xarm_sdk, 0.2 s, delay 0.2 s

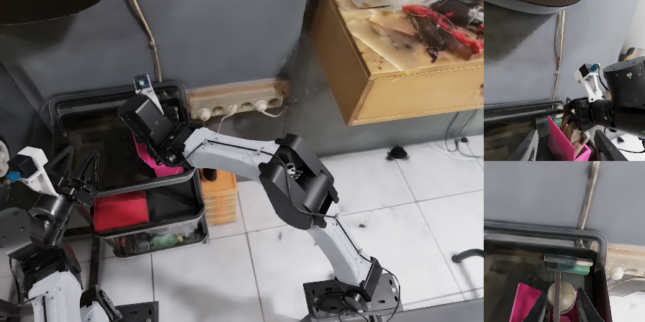R 449 153 174, 87 20 -45, 22 -98 0, 29. L 280 269 262, 92 -38 11, -40 -90 20, 57. Camera -121 18 848, 52 -8 -85, -12 -99 2
right.set_servo_cartesian([449.4, 153.0, 174.0, -180.0, -63.0, 12.7])
right.set_gripper_position(259)
left.set_servo_cartesian([280.1, 269.0, 262.3, 60.4, -76.8, 96.3])
left.set_gripper_position(510)

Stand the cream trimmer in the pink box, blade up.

right.set_servo_cartesian([449.1, 153.3, 170.4, -181.1, -62.3, 13.8])
right.set_gripper_position(0)
left.set_servo_cartesian([280.1, 269.0, 262.3, 60.8, -76.7, 96.0])
left.set_gripper_position(516)
